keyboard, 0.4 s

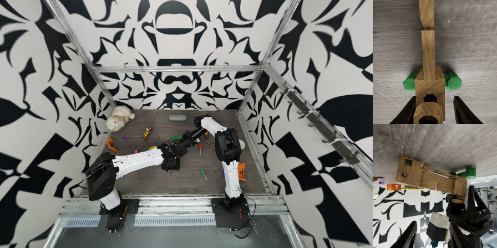R -20 688 378, -76 50 -41, 47 0 -88, 43. L -82 741 252, 1 99 10, 100 -1 -3, 46. Camera 801, 0 78 63, 100 -1 0

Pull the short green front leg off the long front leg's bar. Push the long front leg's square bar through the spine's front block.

L> a1 r13 s2
